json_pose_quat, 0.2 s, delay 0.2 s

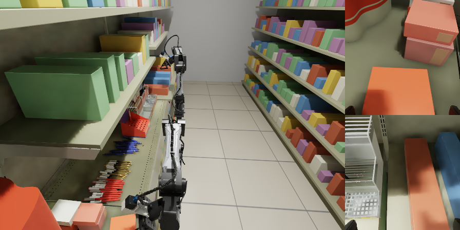R 182 -594 311, 83 -5 -56, -3 -100 3, 93. L 130 778 160, 88 20 -44, 26 -96 8, 92. Camera -51 1125 804, 7 -86 -51, -100 -8 0
{"right": {"position": [0.182, -0.594, 0.311], "rotation": [0.022, 0.882, -0.007, 0.471], "gripper": 0.093}, "left": {"position": [0.130, 0.778, 0.160], "rotation": [0.035, -0.839, -0.130, -0.528], "gripper": 0.092}}

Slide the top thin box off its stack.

{"left": {"position": [0.193, 0.776, 0.223], "rotation": [0.032, -0.848, -0.073, -0.524], "gripper": 0.093}}
